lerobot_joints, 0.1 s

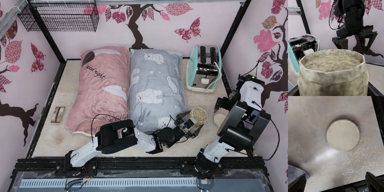R joints -33 91 70 -73 -3 -6, 221 -440 111, -1 8 -100, -47 -88 -7, 92. L joints -77 138 76 70 -24 13, 190 -280 134, 58 -80 13, -78 -59 -18, 82. Camera -175 -39 869, 57 1 -82, -1 -100 -2
{"right_j1.pos": -32.8, "right_j2.pos": 90.7, "right_j3.pos": 70.0, "right_j4.pos": -72.9, "right_j5.pos": -3.1, "right_j6.pos": -5.5, "right_grip.pos": 99, "left_j1.pos": -77.5, "left_j2.pos": 138.3, "left_j3.pos": 75.9, "left_j4.pos": 70.1, "left_j5.pos": -23.6, "left_j6.pos": 13.2, "left_grip.pos": 88}

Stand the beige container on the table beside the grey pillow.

{"right_j1.pos": -30.2, "right_j2.pos": 84.0, "right_j3.pos": 77.6, "right_j4.pos": -90.1, "right_j5.pos": -9.9, "right_j6.pos": -12.1, "right_grip.pos": 100, "left_j1.pos": -77.4, "left_j2.pos": 138.6, "left_j3.pos": 76.2, "left_j4.pos": 69.7, "left_j5.pos": -23.6, "left_j6.pos": 13.3, "left_grip.pos": 44}
